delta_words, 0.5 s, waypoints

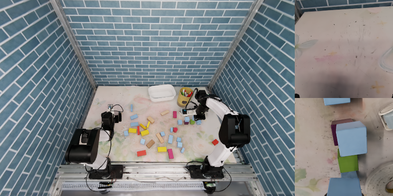R 365 787 459, 1 100 5, 11 -5 99, 29. L -260 787 502, -13 40 91, 99 11 10, 94. Camera 884, 1 77 64, 100 -1 0

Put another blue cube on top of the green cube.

R right 5 down 19 away 9 ccw 7 close 13 L right 0
